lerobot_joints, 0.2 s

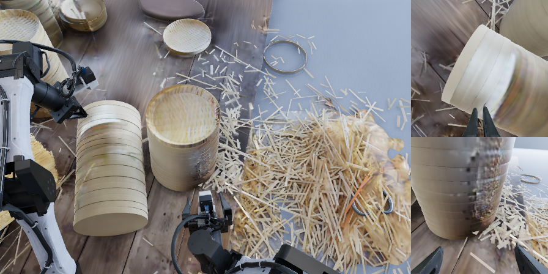R joints 66 113 42 50 50 14, 291 34 81, 94 25 -23, 27 -96 4, 83. L joints 20 125 136 -93 26 61, 432 393 209, 27 -35 -90, -69 -72 8, 5. Camera -26 -19 954, 51 8 -86, 16 -99 0
{"right_j1.pos": 66.1, "right_j2.pos": 113.0, "right_j3.pos": 41.7, "right_j4.pos": 50.0, "right_j5.pos": 49.7, "right_j6.pos": 13.8, "right_grip.pos": 90, "left_j1.pos": 20.3, "left_j2.pos": 125.3, "left_j3.pos": 135.6, "left_j4.pos": -92.7, "left_j5.pos": 25.7, "left_j6.pos": 61.2, "left_grip.pos": 5}

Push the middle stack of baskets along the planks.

{"right_j1.pos": 67.4, "right_j2.pos": 119.2, "right_j3.pos": 45.0, "right_j4.pos": 56.0, "right_j5.pos": 52.1, "right_j6.pos": 11.9, "right_grip.pos": 90, "left_j1.pos": 22.2, "left_j2.pos": 124.6, "left_j3.pos": 133.1, "left_j4.pos": -90.9, "left_j5.pos": 22.2, "left_j6.pos": 61.7, "left_grip.pos": 4}
